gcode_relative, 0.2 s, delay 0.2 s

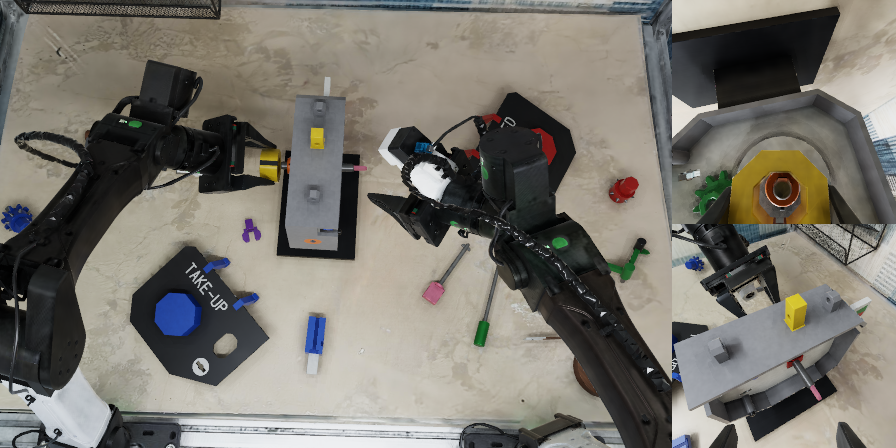R 329 -77 254, 44 73 -52, 86 -50 3, 57. L 393 94 139, 14 -73 -67, 97 -1 22, 46. Camera 33 -11 1002, 30 0 -95, 3 -100 1

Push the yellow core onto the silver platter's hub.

T1 G91 G1 X0.0 Y0.0 Z0.0 A0.0 B0.0 C0.0 S58.1
T2 G91 G1 X-0.1 Y-2.8 Z-0.5 A0.1 B0.8 C0.2 S0.0
